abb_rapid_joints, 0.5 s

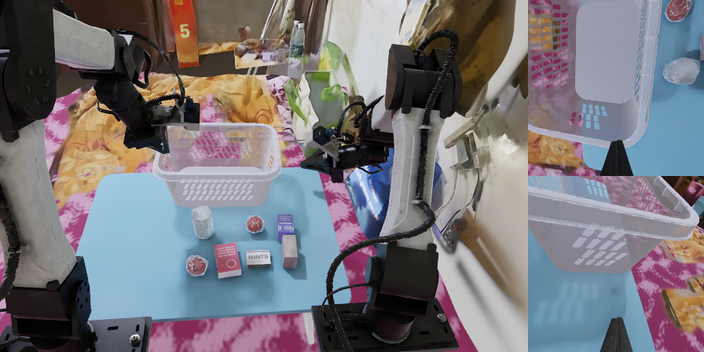R joints -15 141 80 -23 -64 -100, 441 -191 68, 28 86 -43, 95 -17 28, 0. L joints -7 105 73 -44 18 82, 376 132 180, 19 -33 -92, -98 -1 -20, 0. Camera -249 0 666, 73 -9 -67, -9 -100 4
T_ROB_R: MoveAbsJ [-14.8,140.9,80.5,-22.7,-64.1,-100.1], vmax, fine, tool0;
T_ROB_R: g_MoveTo 0.0;
T_ROB_L: MoveAbsJ [-7.0,105.0,73.2,-44.1,17.8,82.1], vmax, fine, tool0;
T_ROB_L: g_MoveTo 0.0;

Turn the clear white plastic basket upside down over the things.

T_ROB_R: MoveAbsJ [-11.5,141.3,81.8,-24.2,-64.1,-100.8], vmax, fine, tool0;
T_ROB_L: MoveAbsJ [19.6,133.7,83.2,-38.2,62.6,111.3], vmax, fine, tool0;
